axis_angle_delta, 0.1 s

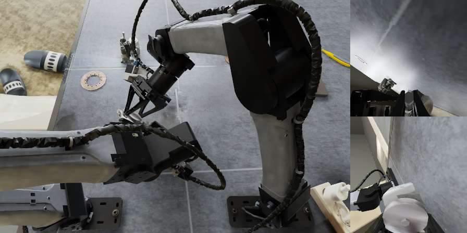R 238 105 87, -53 65 -54, 31 -45 -84, 55. L 178 54 64, 64 1 -77, -59 65 -48, 13. Camera -43 9 554, 50 -2 -87, -1 -100 1

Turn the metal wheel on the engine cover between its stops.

right position: -0.3 0.2 0.6; rotation: -0.50 0.74 -0.46 5.0; gripper: 8.2
left position: -0.1 0.0 -0.1; rotation: 0.47 0.75 -0.47 0.5; gripper: 0.0
